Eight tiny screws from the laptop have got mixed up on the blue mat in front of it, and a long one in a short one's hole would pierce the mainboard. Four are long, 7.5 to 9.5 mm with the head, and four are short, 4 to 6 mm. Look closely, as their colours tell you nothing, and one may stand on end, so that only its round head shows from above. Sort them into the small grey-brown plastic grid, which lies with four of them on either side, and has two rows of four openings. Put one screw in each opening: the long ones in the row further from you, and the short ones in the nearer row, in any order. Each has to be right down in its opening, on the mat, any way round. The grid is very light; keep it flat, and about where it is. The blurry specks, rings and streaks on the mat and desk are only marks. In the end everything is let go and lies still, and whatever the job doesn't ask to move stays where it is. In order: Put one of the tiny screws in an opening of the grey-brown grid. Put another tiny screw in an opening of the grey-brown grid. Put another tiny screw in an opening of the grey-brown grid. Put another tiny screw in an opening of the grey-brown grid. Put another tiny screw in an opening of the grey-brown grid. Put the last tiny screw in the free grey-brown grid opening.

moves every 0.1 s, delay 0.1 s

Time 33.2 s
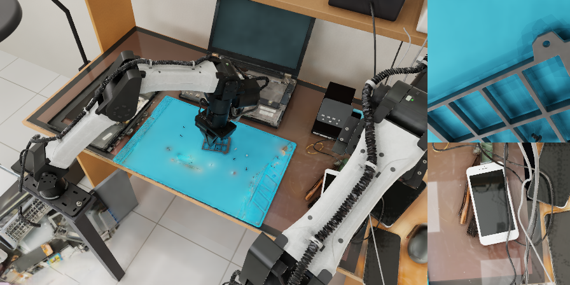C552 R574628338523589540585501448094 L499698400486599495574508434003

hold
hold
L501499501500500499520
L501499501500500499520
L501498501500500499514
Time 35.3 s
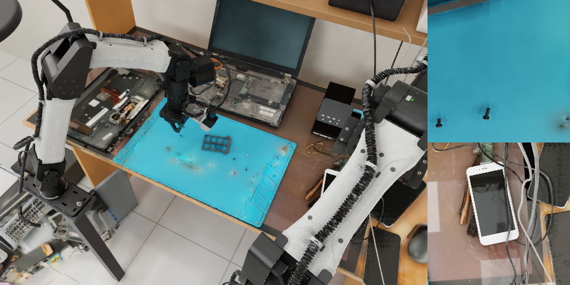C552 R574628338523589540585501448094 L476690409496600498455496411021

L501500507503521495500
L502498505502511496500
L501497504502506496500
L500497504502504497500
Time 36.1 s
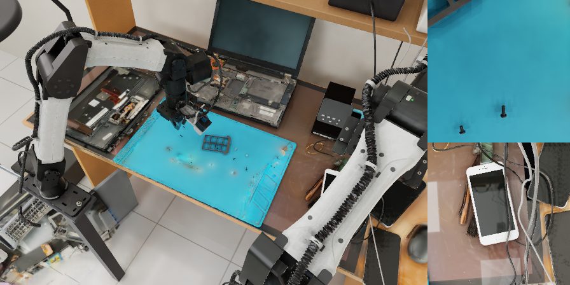C552 R574628338523589540585501448094 L476690411500600501435501424021

hold
hold
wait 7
L499511499
L499521498
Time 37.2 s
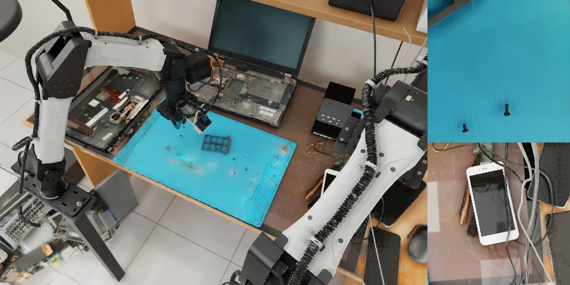C552 R574628338523589540585501448094 L476690412501600501435501424021

L499525498499500501500
L502524500
L505522502
L504523501
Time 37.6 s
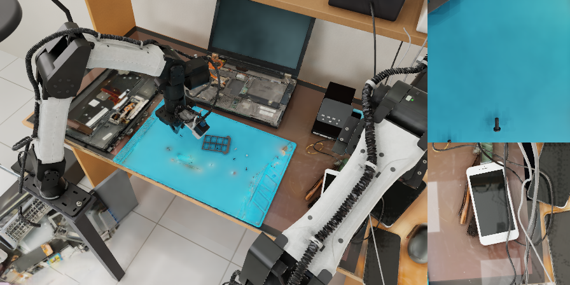C552 R574628338523589540585501448094 L475695411500600501435501424021

L502522500
L501521499498500503500
L500519499498500503500
L500517499498500503500
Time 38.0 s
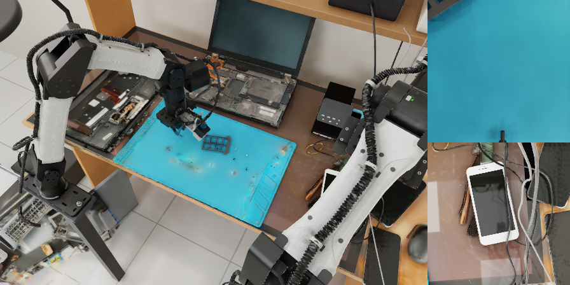C552 R574628338523589540585501448094 L476697411501600501435502424021

L501515499498500503500
L500514499498500503500
L500514498498500503500
L501511499
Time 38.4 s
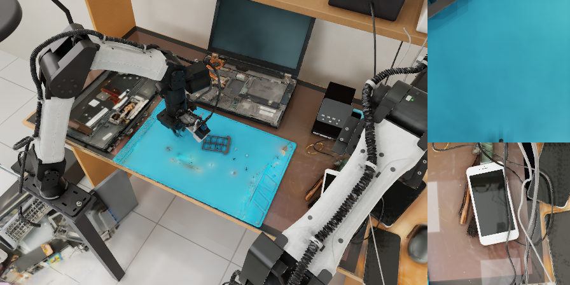C552 R574628338523589540585501448094 L475699411500600501435500424021

L502505500
L502501500
L502500500
L502500500
L502500500
L502500501
hold
L502500501
L502500500
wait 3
L501500501500499500479
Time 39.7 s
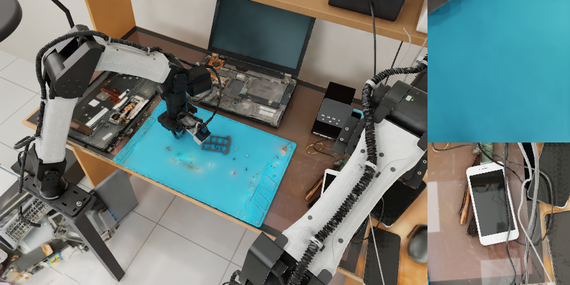C552 R574628338523589540585501448094 L475701411499600500435499424021

L500499500500499500479
L498499499500499500493
L498499498
L498491499
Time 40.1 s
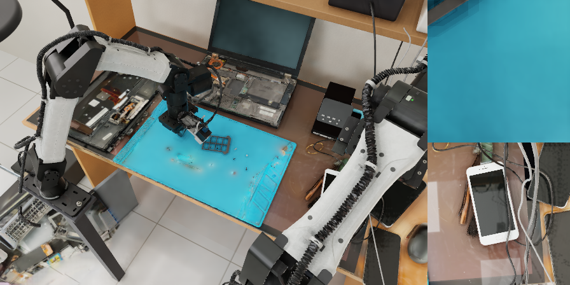C552 R574628338523589540585501448094 L476701412499600500435500424003

L498483499
L498476499
L498470498499498500498
L502472497499489500498
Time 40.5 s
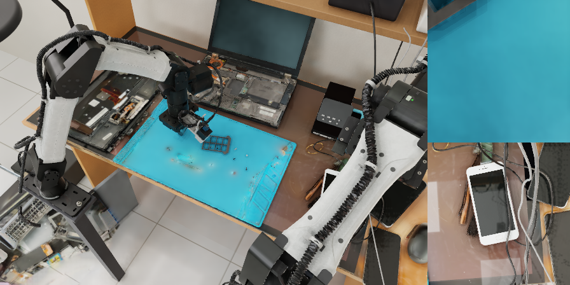C552 R574628338523589540585501448094 L477699412499600500436500423003

L504475496499480500498
L510480494500466500498
L514486492499455501498
L518491489498443502498
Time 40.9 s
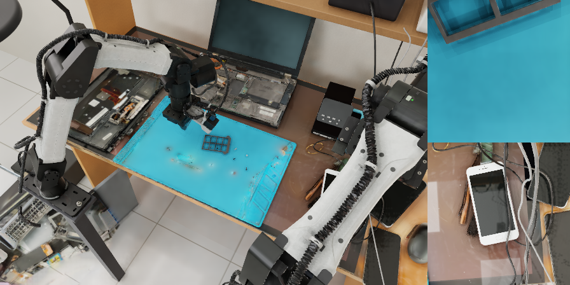C552 R574628338523589540585501448094 L480694413501600501453501412003

L520496489497434502498
L519498489497428502498
L519497488497424502498
L518495489498423502498
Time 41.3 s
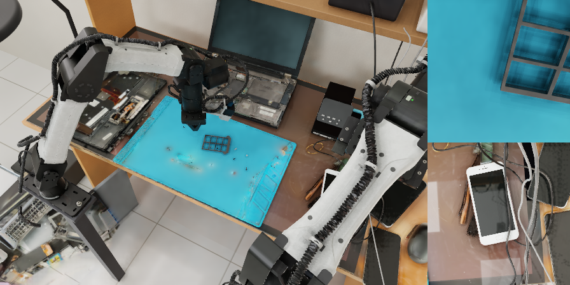C552 R574628338523589540585501448094 L489694410502600500512500401003

L517495489498424502498
L512495490498431502498
L508496491498437502498
L503499493499450503498
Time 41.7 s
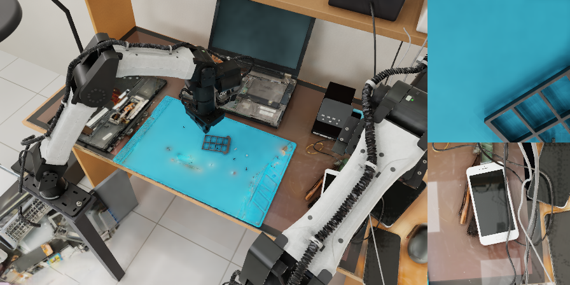C552 R574628338523589540585501448094 L496693408502600500573498432003

L501502495499461503498
L498507496499475503498
L496509497500486503498
L496509498500493503498
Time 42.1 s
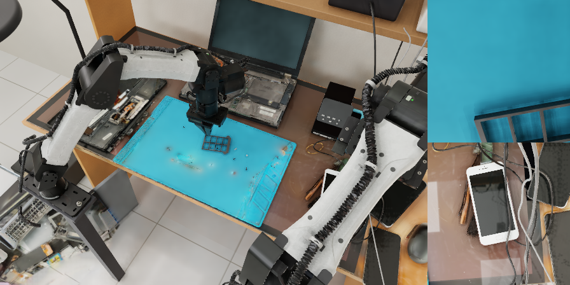C552 R574628338523589540585501448094 L497695407501600499593499463003

L497509498501497502498
L497509498
L496507498
L496505498
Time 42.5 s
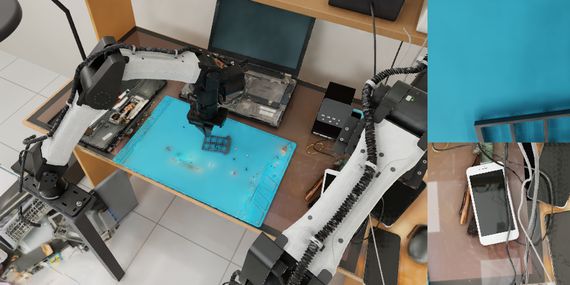C552 R574628338523589540585501448094 L497696407501600499594499467003

L496505498
L496504498
L496504498
L496503498
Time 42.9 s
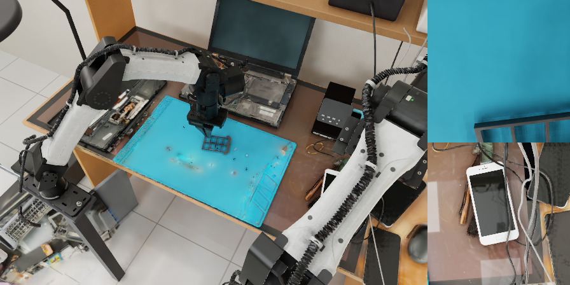C552 R574628338523589540585501448094 L497697407500600499594499467003

L498501499
hold
L500498502
L500498502
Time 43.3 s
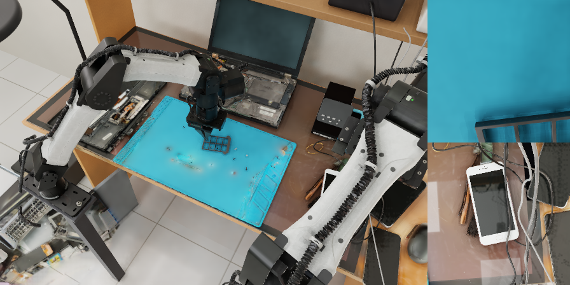C552 R574628338523589540585501448094 L497698406499600498594500467003

L500498502
L500498502
L500498502
L500498502
L500498502
L500498501
L500498501
L500498501
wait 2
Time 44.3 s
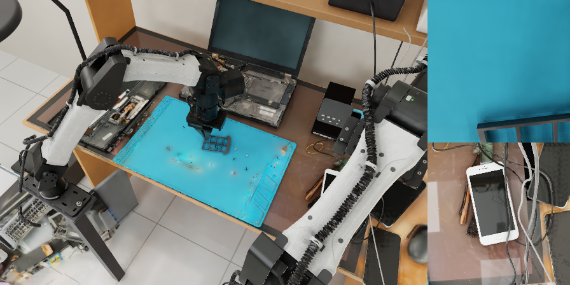C552 R574628338523589540585501448094 L496698406499600499594501467003

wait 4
L500498500500500500520
L500498500500500500520
L500498500500500500514
L500498500
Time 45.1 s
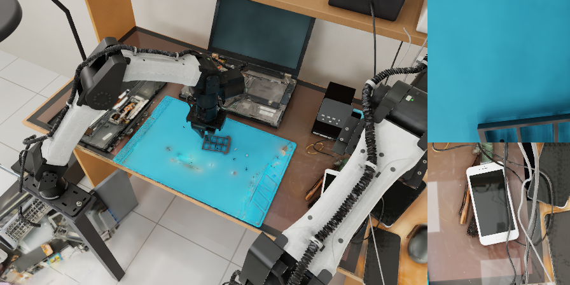C552 R574628338523589540585501448094 L496698406499600499594501467021

L501485500500500499500
L502473501501500497500
L502464502501501496500
L499459502502503496500
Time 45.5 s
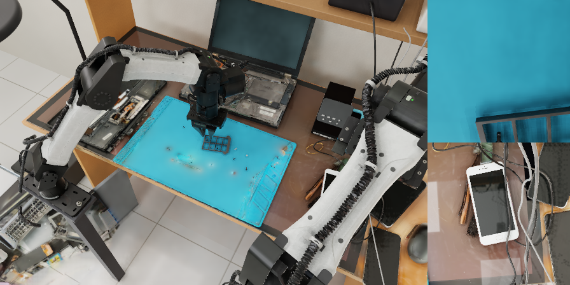C552 R574628338523589540585501448094 L497696406500600499594500467021

L493465505502515496500
L487473509502526497500
L479485514502544499500
L471497520502556501500
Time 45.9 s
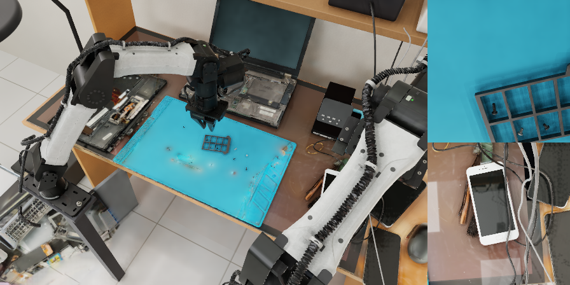C552 R574628338523589540585501448094 L497687407504600501589497454021

L465504523502568503500
L468505524502576501500
L474503522502581499500
L477501520502583497500
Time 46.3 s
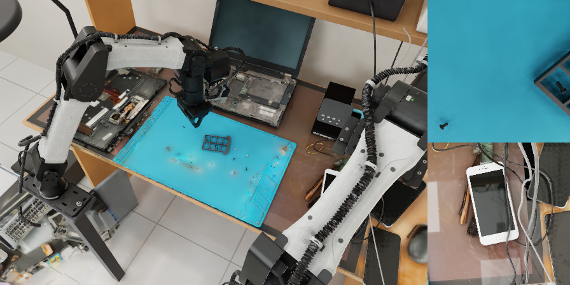C552 R574628338523589540585501448094 L486690413498600499547500412021

L482499517502578497500
L484499515502572497500
L490498511502558497500
L493498508502545497500
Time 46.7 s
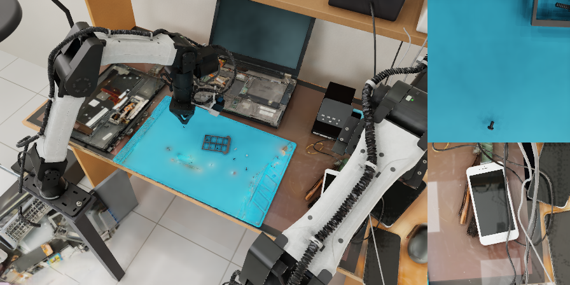C552 R574628338523589540585501448094 L480691418498600499479498402021

L496497505501529497500
L498496504501518496500
L498496504501510496500
L498496504501506497500
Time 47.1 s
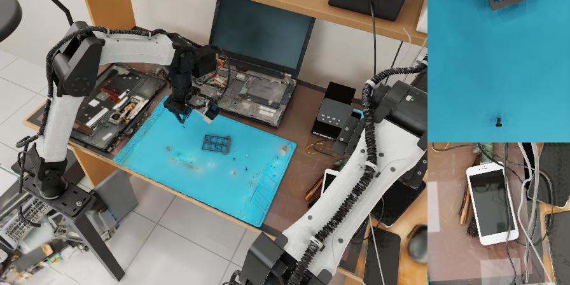C552 R574628338523589540585501448094 L479691418498600500452499412021

L497496503500503497500
L497496503500502497500
L498497502500501497500
L500498501
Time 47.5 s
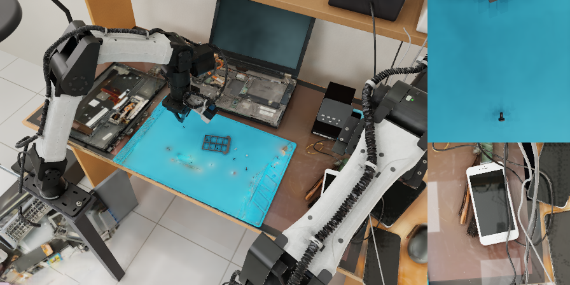C552 R574628338523589540585501448094 L478691419499600501449500414021

hold
L501501499
L501501498
L500501498
